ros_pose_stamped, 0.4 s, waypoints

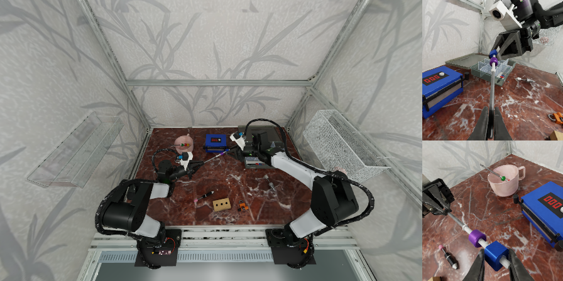R 374 -36 188, 29 85 -44, 86 -43 -27, 24. L 314 110 168, 41 -91 -2, -90 -40 14, 5. Camera -45 55 798, 63 1 -77, 0 -100 -1
right_pose: {position: {x: 0.3742, y: -0.0356, z: 0.1875}, orientation: {x: -0.756, y: -0.382, z: -0.379, w: 0.373}}
right_gripper: {position: 0.0238}
left_pose: {position: {x: 0.3142, y: 0.1097, z: 0.1685}, orientation: {x: 0.624, y: -0.345, z: 0.559, w: 0.423}}
left_gripper: {position: 0.0053}

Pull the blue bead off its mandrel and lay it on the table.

right_pose: {position: {x: 0.3220, y: -0.0091, z: 0.0243}, orientation: {x: -0.808, y: -0.489, z: -0.285, w: 0.164}}
right_gripper: {position: 0.0000}
left_pose: {position: {x: 0.3152, y: 0.0997, z: 0.2122}, orientation: {x: 0.563, y: -0.367, z: 0.616, w: 0.411}}
left_gripper: {position: 0.0000}
